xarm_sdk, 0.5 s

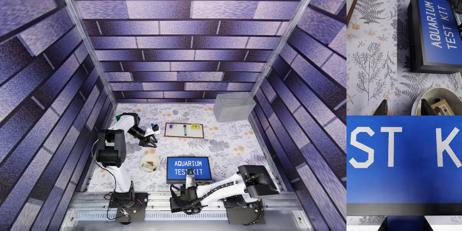R 54 -21 42, 53 0 -85, 0 -100 0, 32. L 275 176 125, -21 -74 -64, -96 2 29, 39. Camera -143 68 886, 65 0 -76, 0 -100 0
right.set_servo_cartesian([54.2, -21.2, 42.2, 179.7, -32.3, 0.1])
right.set_gripper_position(288)
left.set_servo_cartesian([275.2, 176.3, 125.1, 155.9, -45.5, -73.5])
left.set_gripper_position(354)

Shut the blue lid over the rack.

right.set_servo_cartesian([55.3, -19.6, 39.3, 179.6, -32.0, 0.1])
right.set_gripper_position(470)
left.set_servo_cartesian([275.0, 176.6, 124.9, 155.9, -45.4, -73.6])
left.set_gripper_position(362)
